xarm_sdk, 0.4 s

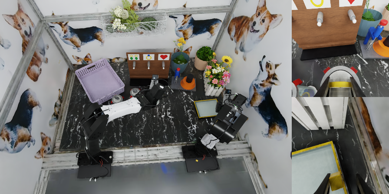R 263 -501 48, 58 -13 -80, -23 -97 0, 39. L 354 -70 190, 85 -19 -48, -22 -98 1, 30. Camera -197 1 977, 52 -1 -85, -6 -100 -2
right.set_servo_cartesian([263.0, -501.4, 47.9, -179.7, -36.7, -13.4])
right.set_gripper_position(357)
left.set_servo_cartesian([353.9, -69.8, 189.8, 179.2, -61.0, -11.7])
left.set_gripper_position(278)

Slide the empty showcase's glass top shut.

right.set_servo_cartesian([270.7, -514.5, 55.7, -180.6, -37.9, -10.4])
right.set_gripper_position(362)
left.set_servo_cartesian([356.3, -72.3, 183.1, 174.3, -63.3, -8.4])
left.set_gripper_position(164)
